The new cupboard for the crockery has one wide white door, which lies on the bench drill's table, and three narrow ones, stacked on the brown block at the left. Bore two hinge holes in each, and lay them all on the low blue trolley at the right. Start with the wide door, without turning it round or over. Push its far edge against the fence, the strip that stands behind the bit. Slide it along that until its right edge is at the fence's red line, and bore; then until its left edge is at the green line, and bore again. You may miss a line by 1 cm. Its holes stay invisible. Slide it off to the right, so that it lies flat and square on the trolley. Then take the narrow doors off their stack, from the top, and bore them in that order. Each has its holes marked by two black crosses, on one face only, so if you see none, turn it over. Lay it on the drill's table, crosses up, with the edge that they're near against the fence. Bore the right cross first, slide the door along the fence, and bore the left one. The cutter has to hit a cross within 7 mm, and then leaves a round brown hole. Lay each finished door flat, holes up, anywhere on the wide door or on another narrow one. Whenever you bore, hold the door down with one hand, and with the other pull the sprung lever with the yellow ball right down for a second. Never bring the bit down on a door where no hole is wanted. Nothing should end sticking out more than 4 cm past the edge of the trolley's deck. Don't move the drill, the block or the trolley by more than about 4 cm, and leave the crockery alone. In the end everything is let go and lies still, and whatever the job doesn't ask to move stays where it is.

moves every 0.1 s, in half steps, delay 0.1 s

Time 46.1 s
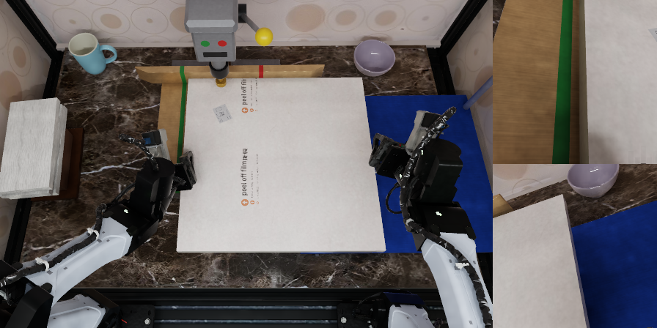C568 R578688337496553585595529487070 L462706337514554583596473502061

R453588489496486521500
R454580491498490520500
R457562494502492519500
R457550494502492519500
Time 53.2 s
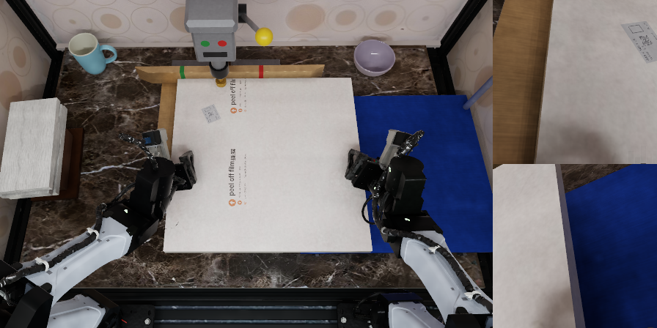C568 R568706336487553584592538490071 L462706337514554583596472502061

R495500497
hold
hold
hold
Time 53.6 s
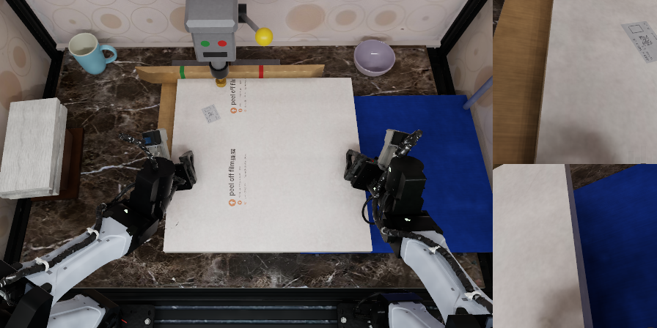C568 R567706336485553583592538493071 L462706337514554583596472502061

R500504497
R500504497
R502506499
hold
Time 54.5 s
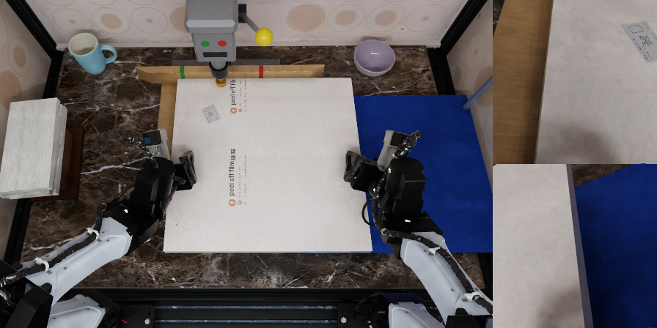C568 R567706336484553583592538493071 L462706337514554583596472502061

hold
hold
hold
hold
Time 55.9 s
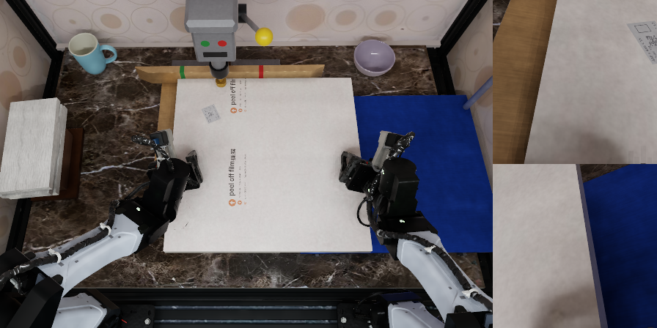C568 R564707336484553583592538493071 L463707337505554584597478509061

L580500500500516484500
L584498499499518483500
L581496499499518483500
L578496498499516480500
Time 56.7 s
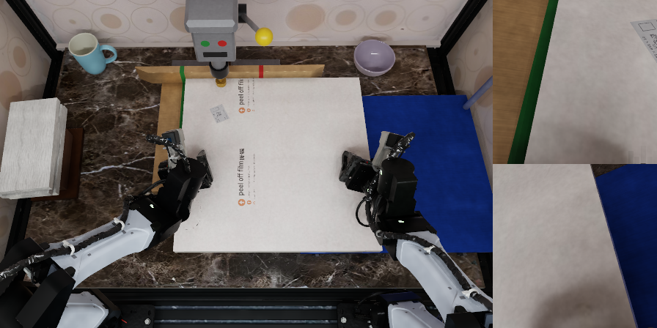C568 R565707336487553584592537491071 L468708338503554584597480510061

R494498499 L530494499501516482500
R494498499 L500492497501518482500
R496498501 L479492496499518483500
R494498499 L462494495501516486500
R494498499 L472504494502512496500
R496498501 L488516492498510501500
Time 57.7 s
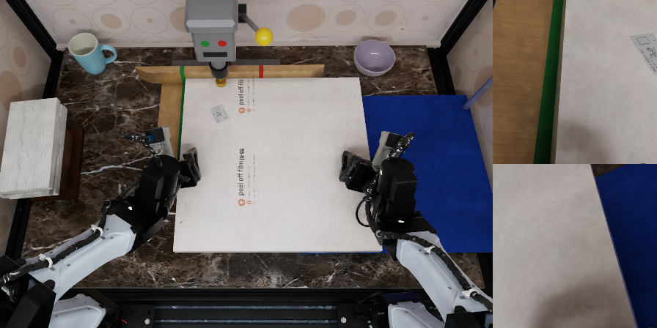C568 R565707336487553584592537491071 L464705338514553584595470503061

R496498501 L498516494
R496498501 L499512496
R496498501 L500506497
R496498501 L500504500
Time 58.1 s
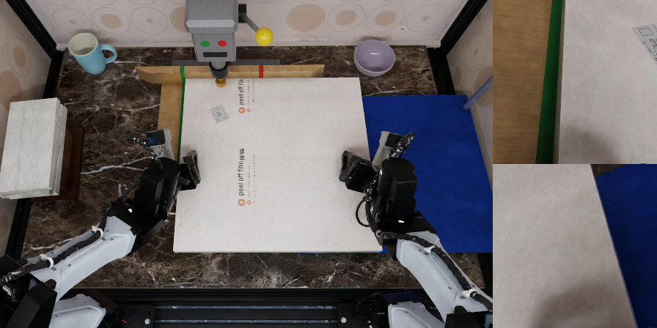C568 R565707336487553584592537491071 L464706337515553583596471501061

R496498501 L500504500
R496498501 L498504501
R496498501 L500506500
R496498501 L499504498
R496498501
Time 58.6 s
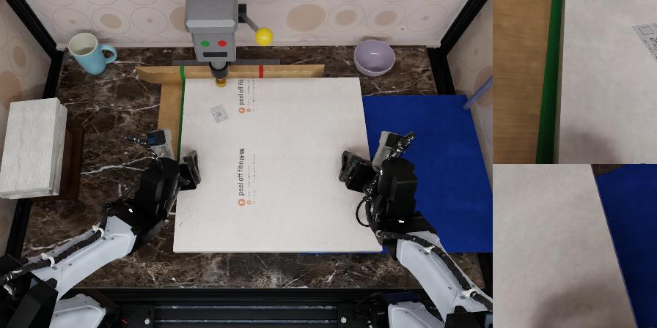C568 R565707336487553584592537491071 L464706337515554583596472501061

R496498501
hold
R514498501
R530496502
R539502494493500501500
R547508485486504496500
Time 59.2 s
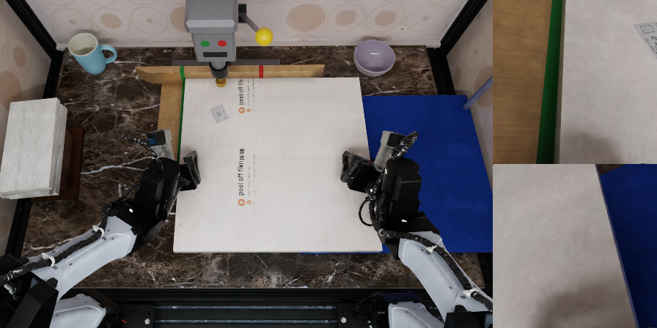C568 R565707336482553583591540494071 L464707337515554583596472501061

R547488482482510491500
R552470478484516487500
R549410491496526480500
R551370500505534475500
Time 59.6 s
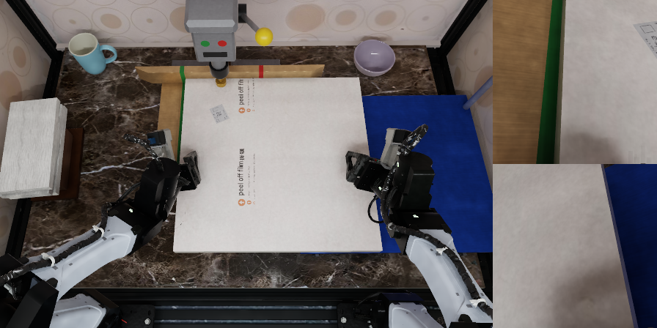C568 R565702334477556579590543496071 L464707337515554583596472501061

R522360495510534468500
R492374483512532464500
R469398474509530464491
R473404476511534463491
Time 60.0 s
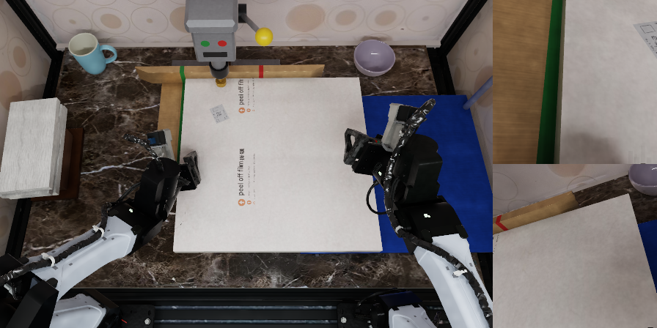C568 R557676335479547586593536503069 L464707337515554583596472501061

R471394487518536462495
R468388498524534463500
R456400510523532461500
R453410518524530460500
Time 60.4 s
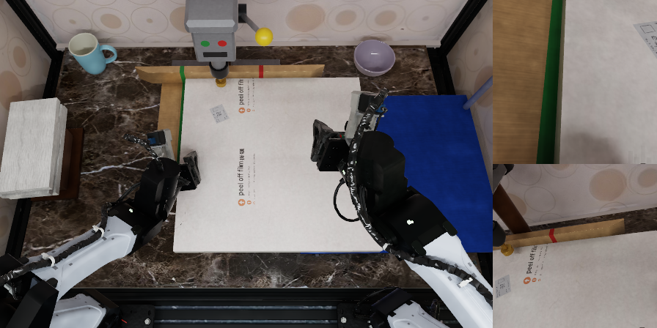C568 R537657332479540589596525511063 L464707337515554583596472501061

R443414525526526459500
R437414528527522460500
R438414545526520466500
R443418559524518473500
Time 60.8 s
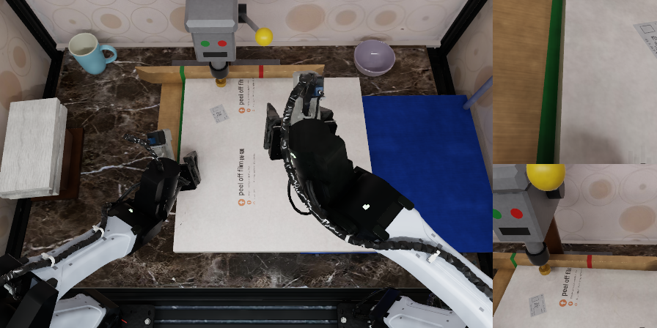C568 R515644334478533592597511520063 L464707337515554583596472501061

R488446577518526478500
R525472585513532481500
R553490562509534485500
R561488543510532490500
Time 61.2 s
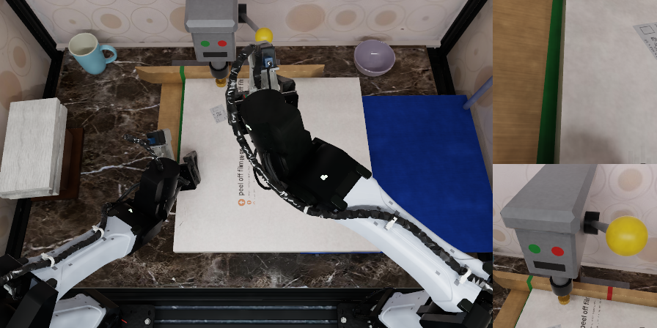C568 R503637343478529593597503522063 L464706337515554583596472501061

R557484523509528492500
R554480518511528494500
R552480517509528495500
R552480517510528497500
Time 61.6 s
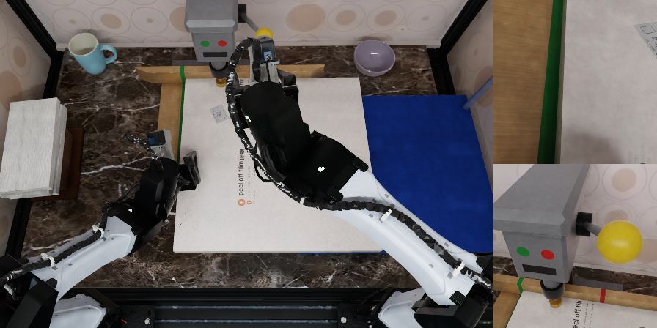C568 R504638345480530593598501521063 L464707337514554583596472502061

R551480515510526497500
R544484513507524497500
R535488508506518498500
R525492503503514497500
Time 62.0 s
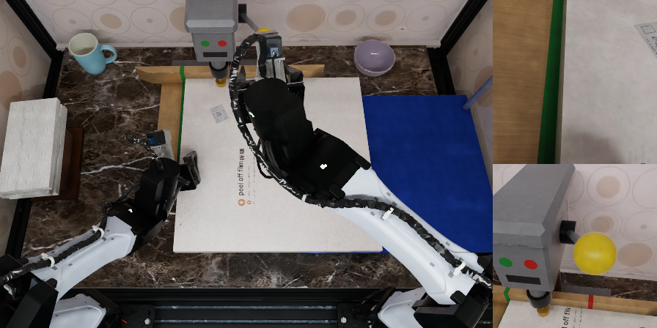C568 R508637347486528595599500515063 L464707337514554583596472502061

R518494501503510497500
R513496500502506499500
R507496499
R503498497
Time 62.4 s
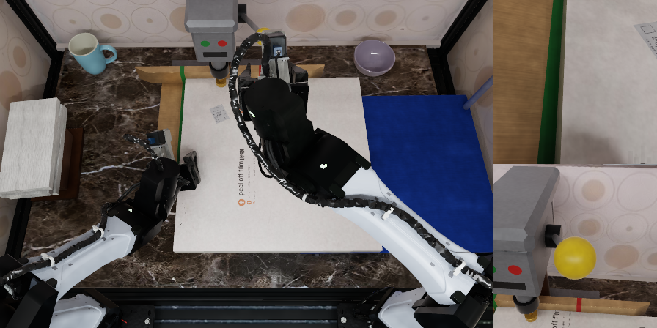C568 R510636348491526596600499510063 L464707337514554583596472502061

hold
hold
hold
hold
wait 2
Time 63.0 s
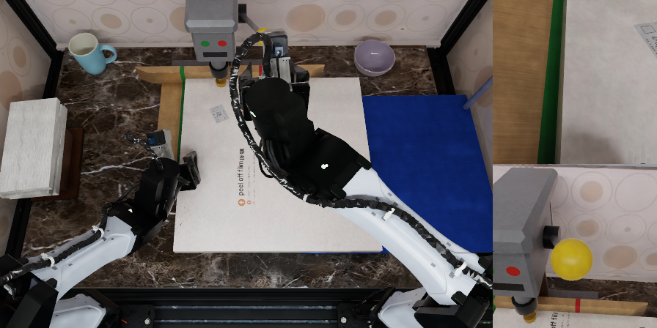C568 R511636348491526596600499509063 L464707337514554583596472502061

hold
R497504500
R497504500
R495502517
R494502531
R492500550
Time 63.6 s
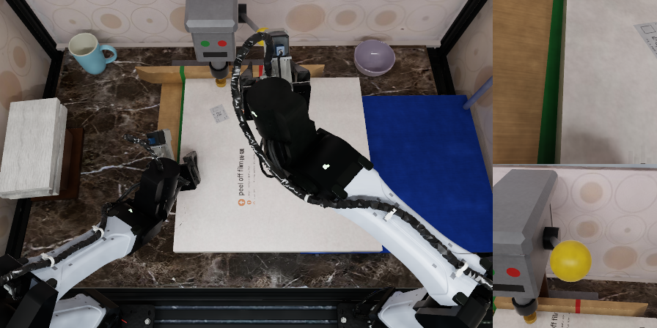C568 R511635348491525596600499509063 L464707337514554583596472502061

R483506565
R477518573496496495500
R475522574495496494500
R476522563496496495500
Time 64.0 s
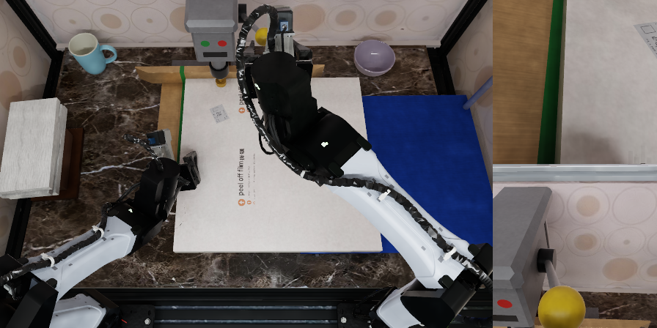C568 R511632357492524597600501508063 L464707337514554583596472502061

R479516550496496495500
R481518531496494495500
R485518520496496495500
R487522513495496494500
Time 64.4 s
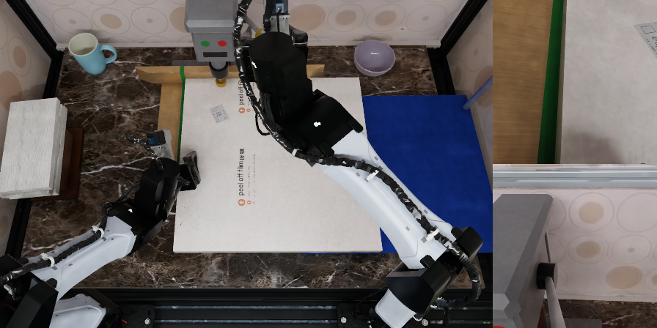C568 R510632364492524597600501508063 L464707337514554583596472502061

R488522510496498495500
R488524510495498497500
R489524512495498497500
R490522510495498497460
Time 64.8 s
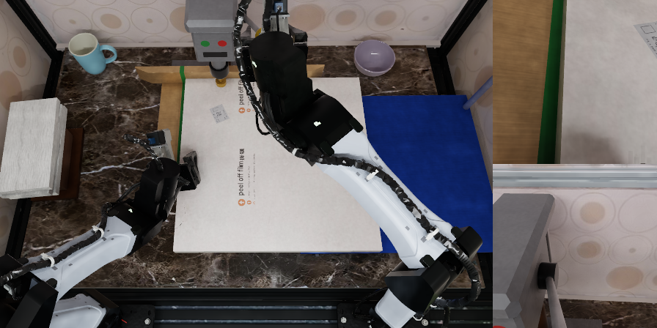C568 R510632364491524597600501509063 L464707337514554583596472502061

R492516506496498495460
R498506501499500498460
R504504502499502498470
R504504502499502498470
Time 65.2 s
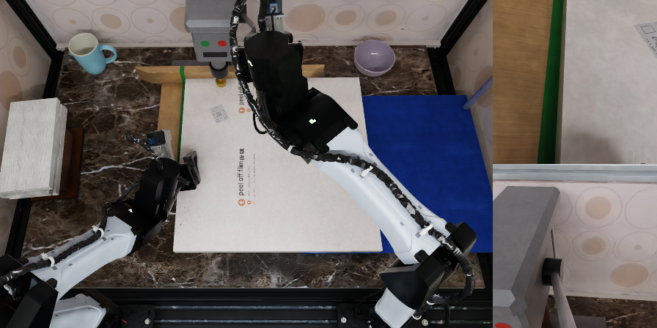C568 R508634365490525596599500511032 L464707337514554583596472502061

R503504500499502498470
R503504500
R503504500
R503504500
R503504500
R503504500
R503504500
R503504500
R503504500
R503504500
R503504500
R503504500
R503504500
R503504500
R503504500
R503504500
R503504500 L503496497502504512500
R503504500 L508492494503510523500
R503504500 L506494498504512530500
R503504500 L502494506505512532500
R503536485504502499490 L499506511505508525500
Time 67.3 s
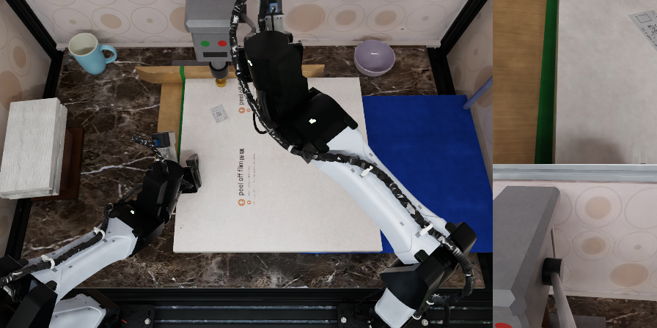C568 R508634365490525596599500511032 L464707336513555583598480498061

R502572468509502498490 L502518512504506517500
R503610462513502497490 L504528512503504510500
R502632465513502500490 L505540509501502507500
R501632482514500501490 L501544502498502507500
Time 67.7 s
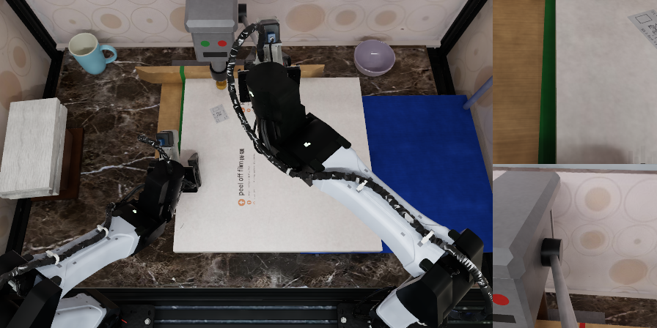C568 R508644360490520598599498510032 L465707337512552584599485495061

R502630493515500503490 L499548496495502509500
R502612499514500504490 L495550491490504510500
R503610500508500504490 L496554488489504512500
R503616503 L494558487487504513500
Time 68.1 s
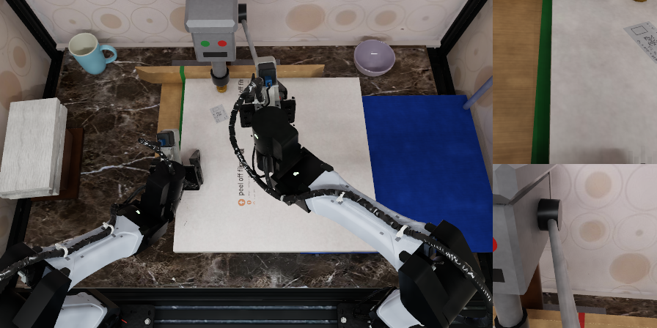C568 R508659359491509599599496510032 L465707339512548587599484495061

R501628504494500502490 L496562485487504513500
R501638504488498502490 L493566485486504514500
R501646504484498503490 L492570483483504514500
R501650502481498502490 L492574481481504515500
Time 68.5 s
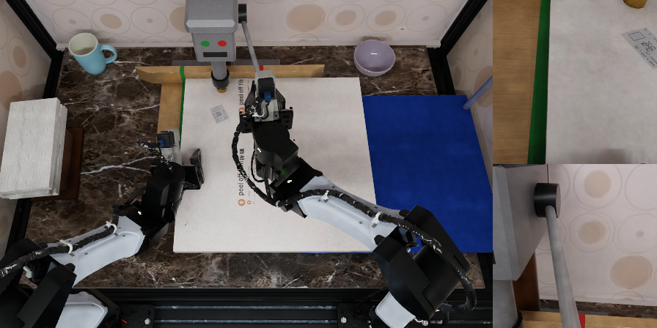C568 R508666360491501600600497509032 L466707340513545588598482495061

R501666502476498499490 L490578478480504516500
R501678502470498498490 L491580476478504518500
R501690502465496495490 L488584476477504519500
R501700502460496492490 L489588473475504520500
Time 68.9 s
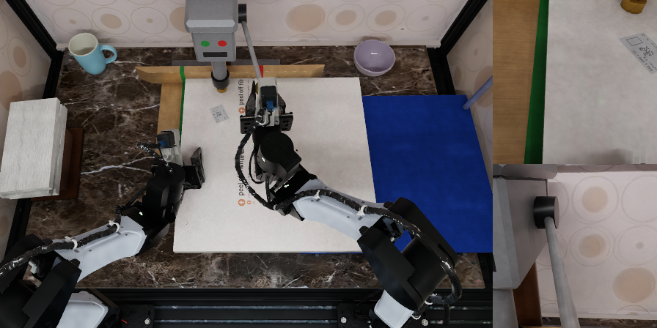C568 R508667360492490599600501508032 L466707341513543589598481494061

R500710503454496488490 L489592473474504519500
R500710503450496486490 L487598472474504519500
R500710503448496483490 L488602469471504518500
R500710503444496481490 L486600467470506520500
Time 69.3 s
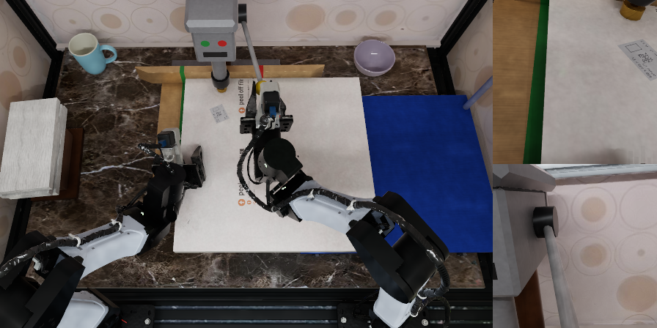C568 R508667360493483598600505508032 L466707342513541591598481495061

R500710503442494480490 L487596464467506519500
R500710503441494478490 L485594463467506519500
R500710503441494478490 L488590463467506519500
R500710503443494477490 L488586463467506519500
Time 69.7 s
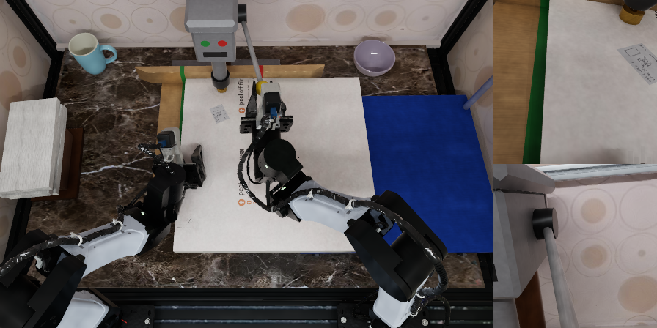C568 R508667360493483598599506508032 L466707342513540591598481495061

R500710503441494475490 L488582463467506519500
R500710503441494475490 L485580463467506519500
R500710503441494475490 L487574464467506519500
R501642492441494475490 L488570466468506518500
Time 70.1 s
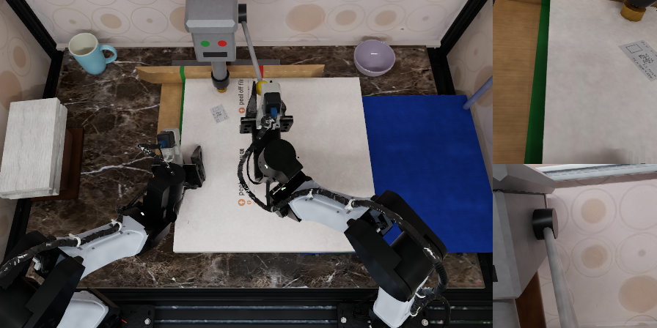C568 R508667360493483598599507508032 L466707341513541590598481495061

R501574482441494475490 L490564469471506518500
R501522479440494477490 L490558472473506517500
R501468476449496475490 L491554474474506516500
R502436480454496475490 L493536475474506516500
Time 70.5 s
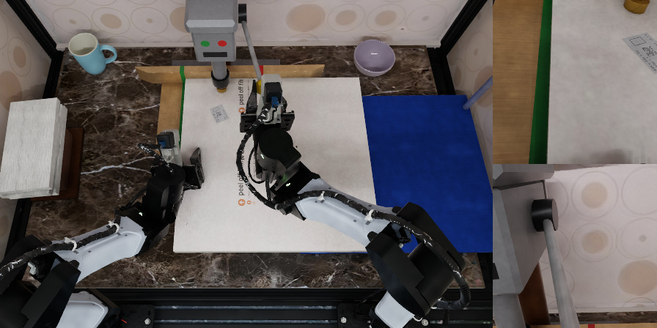C568 R508664359492497600599507508032 L465707340512544589598483495061

R503406485460494476490 L494518477476506515500
R503394500467492478490 L491496476476500499500
R501396514471490480490 L491476479479494484500
R500422523475490482490 L496486488483492475500
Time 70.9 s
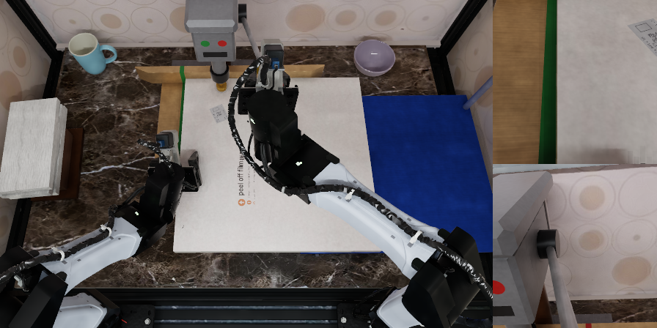C568 R508646360493513599600506506032 L464707337511550586599485496061

R501440527478490482490 L500502503487492472500
R501466520482490484490 L504516505489496480500
R501482514486488486490 L507516505493500488500
R501498504489488486490 L510512502495502494500
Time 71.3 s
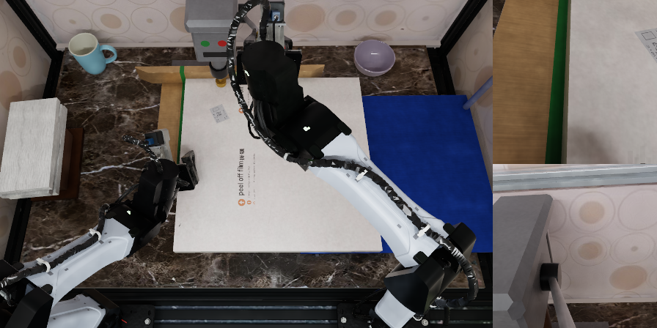C568 R508634364494521597600505505032 L463705337512552584597474502061

R500502503493490488490 L508510504496502495500
R500500503496490488490 L505510503
R500500503497490487490 L505510503
R500500503497490487490 L505508503
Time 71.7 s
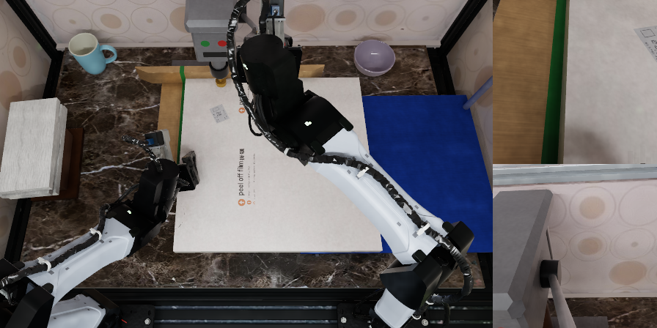C568 R508634365494524597600505505032 L463706336513553583596472502061

R500500503498490488490 L504502505
R500500503498490488490 L503496503
R500500503498490488490 L501494504
R501500502498492488490 L501492504
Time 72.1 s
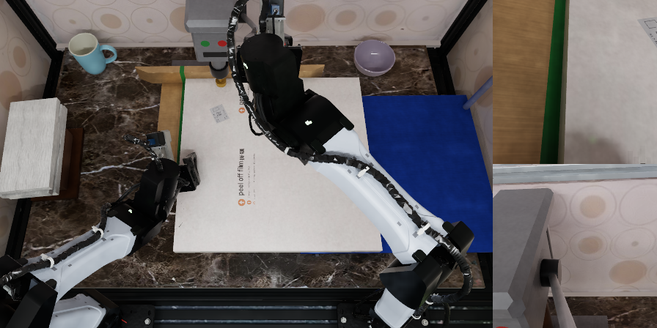C568 R508634365493525597600504506032 L464707336514555582596472502061

R501500502500494490490 L501492504
R500500500501494492490 L503494503
R501500502502496493490 L501496502
R501500502501496494490 L501496502
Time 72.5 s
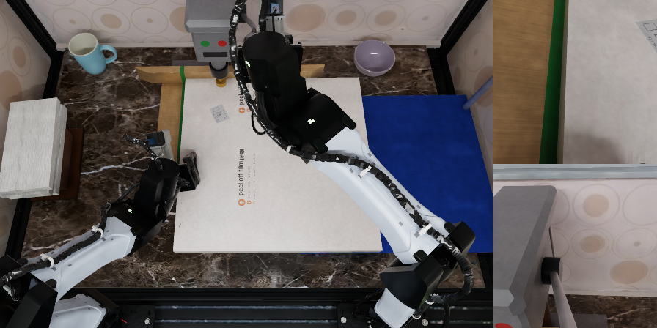C568 R508634365491526596600502509032 L464707337515554583596472502061

L501496502
hold
hold
hold
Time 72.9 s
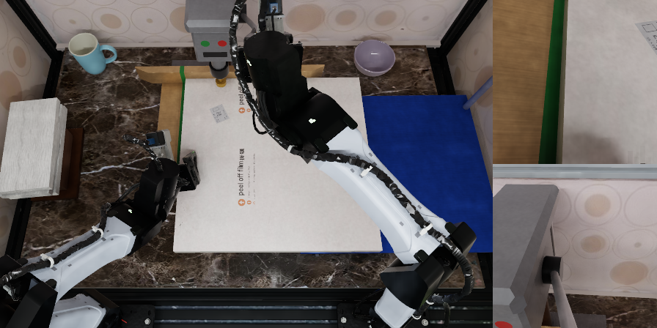C568 R508634365490526596599501510032 L464707337515554583596471502061

hold
L518498501
L537500498
L546502499
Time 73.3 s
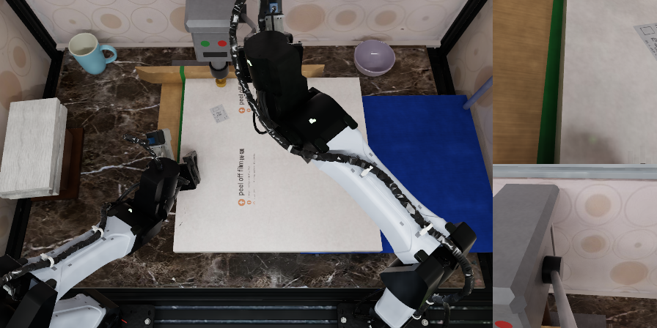C568 R508634365490526596599501510032 L465706337515554583596471501061

L546506496
L531504500
L539502497
L546502496497504497500
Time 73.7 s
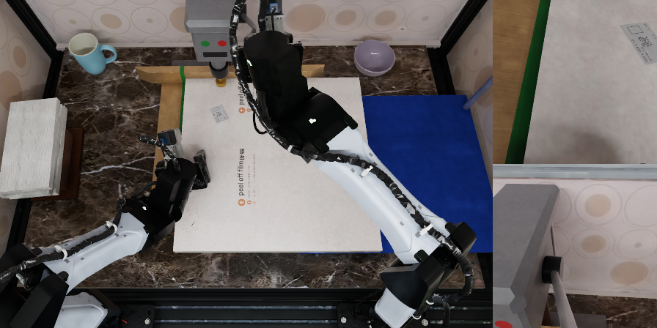C568 R508634365490526596599501510032 L469707338509553584597475505061

L555500494498508494500
L562500494497512490500
L572498493497516487500
L579496493497518484500
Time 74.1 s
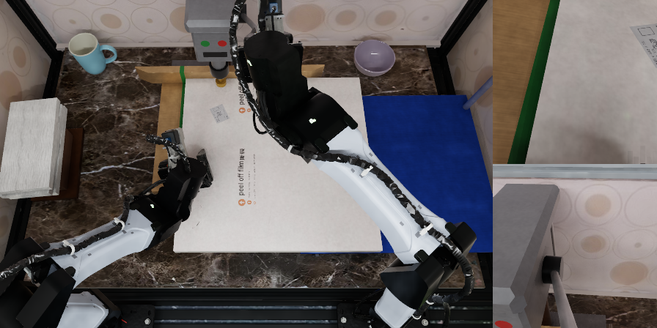C568 R508634365490526596599501510032 L469707338503554584597480510061

L583496492499518483500
L583494492498516481500
L582494493498516481500
L583494492498516481500
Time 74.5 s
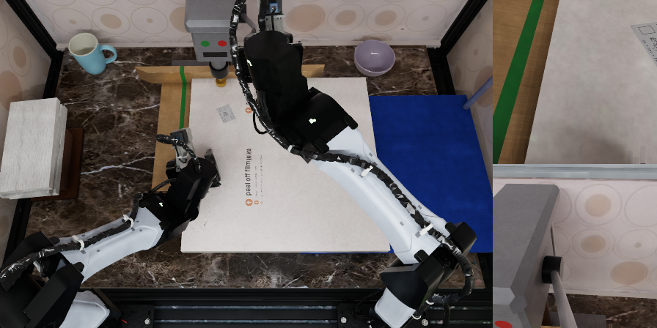C568 R508634365490526596599501510032 L473707338503554584598480510061

L583494492499516483500
L588492491499516483500
L591490491499516483500
L598484490498516481500
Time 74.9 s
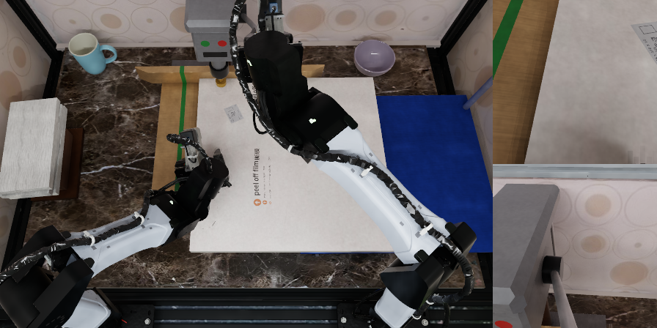C568 R508634365490526596599500510032 L478708338503554584598480510061

L601476491498516481500
L603472491499514483500
L603474491499514483500
L601480488497514484500
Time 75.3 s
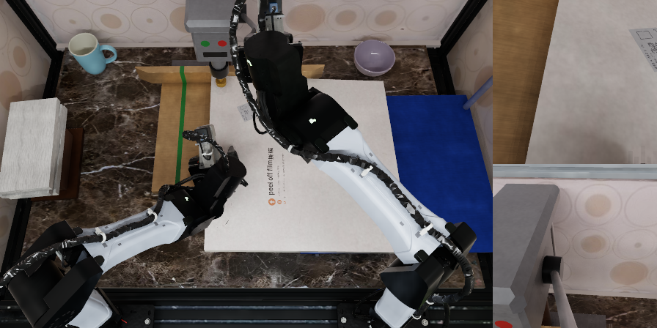C568 R508634365490526596599500510032 L487703339504552585597478509061

L593494484493514488500
L583504484491512492500
L574510486491510495500
L572506488495508494500
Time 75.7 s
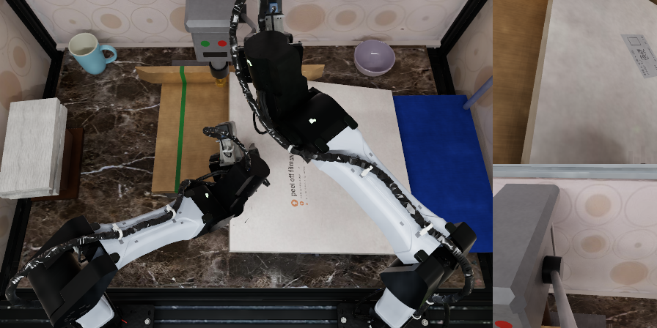C568 R508634365490526596599500510032 L499702339509553584597474505061

L572502488498506494500
L572500490501506494500
L575496491501506494500
L575492491502504493500
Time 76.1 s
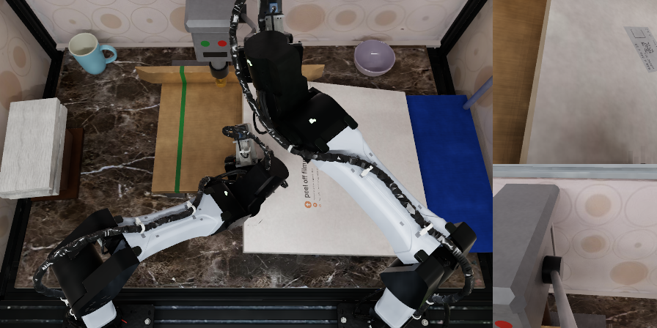C568 R508634365490526596599500510032 L507705339510555583597475505061

L575492491502504493500
L575490491502504490500
L575488491504504492500
L573486492504504492500
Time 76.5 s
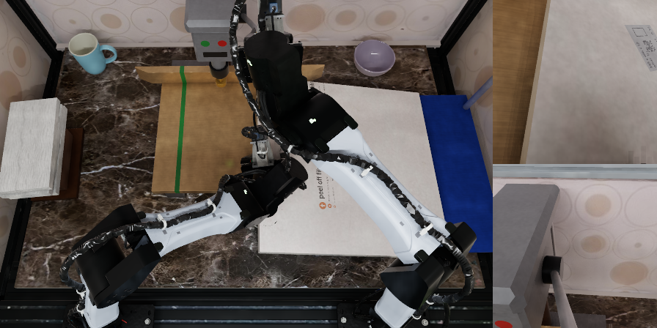C568 R508634365490526596599500510032 L516707339510556582597476504061

L575484491504504492500
L575482491504504492500
L575482491504502492500
L575480491504502492500
